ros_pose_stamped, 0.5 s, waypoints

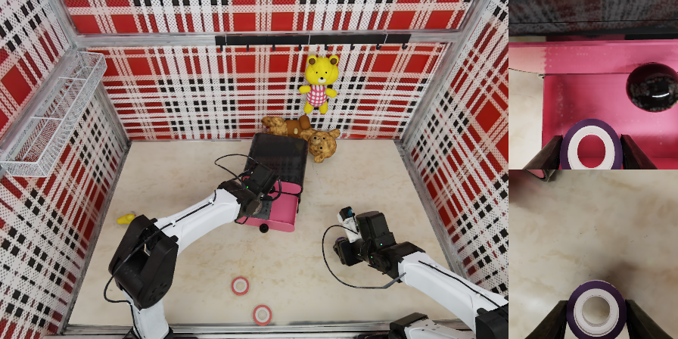R 265 -213 62, 52 18 -83, 33 -94 0, 51. L 366 54 128, 51 -11 -85, -23 -97 -2, 51. Camera -124 61 896, 63 -1 -77, -1 -100 0
right_pose: {position: {x: 0.2652, y: -0.2127, z: 0.0624}, orientation: {x: -0.943, y: -0.162, z: -0.285, w: 0.049}}
right_gripper: {position: 0.0512}
left_pose: {position: {x: 0.3661, y: 0.0538, z: 0.1282}, orientation: {x: 0.956, y: -0.114, z: 0.269, w: 0.023}}
left_gripper: {position: 0.0515}

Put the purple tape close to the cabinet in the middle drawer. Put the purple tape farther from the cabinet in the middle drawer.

right_gripper: {position: 0.0365}
left_pose: {position: {x: 0.3716, y: 0.0484, z: 0.1434}, orientation: {x: 0.950, y: -0.107, z: 0.291, w: 0.031}}
left_gripper: {position: 0.0366}
